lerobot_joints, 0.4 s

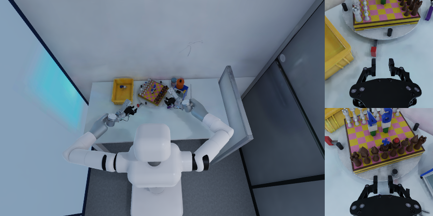R joints 65 44 -84 -85 70 23 2, 570 -83 92, 56 56 -61, 70 -71 -1, 22. L joints -33 65 56 -104 -60 17 -4, 495 187 86, 67 -52 -53, -61 -79 0, 27. Camera -175 -29 1339, 47 -1 -88, 0 -100 1
{"right_j1.pos": 64.8, "right_j2.pos": 43.9, "right_j3.pos": -84.1, "right_j4.pos": -85.5, "right_j5.pos": 70.5, "right_j6.pos": 23.2, "right_j7.pos": 2.4, "right_grip.pos": 31, "left_j1.pos": -32.9, "left_j2.pos": 64.6, "left_j3.pos": 56.4, "left_j4.pos": -103.9, "left_j5.pos": -60.0, "left_j6.pos": 17.1, "left_j7.pos": -3.6, "left_grip.pos": 39}

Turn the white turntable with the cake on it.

{"right_j1.pos": 66.6, "right_j2.pos": 41.2, "right_j3.pos": -85.9, "right_j4.pos": -76.4, "right_j5.pos": 66.7, "right_j6.pos": 20.1, "right_j7.pos": 12.0, "right_grip.pos": 31, "left_j1.pos": -32.9, "left_j2.pos": 64.6, "left_j3.pos": 56.4, "left_j4.pos": -103.9, "left_j5.pos": -60.0, "left_j6.pos": 17.1, "left_j7.pos": -3.6, "left_grip.pos": 40}
